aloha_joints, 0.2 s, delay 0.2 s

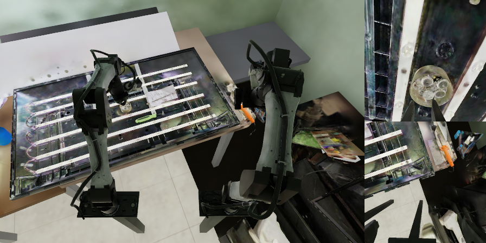R joints -12 78 99 -86 -5 -12, 273 -274 296, 43 0 -90, 2 -100 1, 92. L joints 2 133 116 -71 2 59, 464 236 50, 4 -3 -100, -85 -53 -2, 18. Camera -171 -22 881, 53 -3 -85, -1 -100 2
[0.027, 2.329, 2.030, -1.239, 0.042, 1.033, 0.19, -0.216, 1.367, 1.724, -1.497, -0.082, -0.213, 1.00]

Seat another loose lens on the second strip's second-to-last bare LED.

[0.022, 2.339, 2.049, -1.240, 0.078, 1.081, 0.19, -0.216, 1.367, 1.724, -1.497, -0.082, -0.213, 1.00]
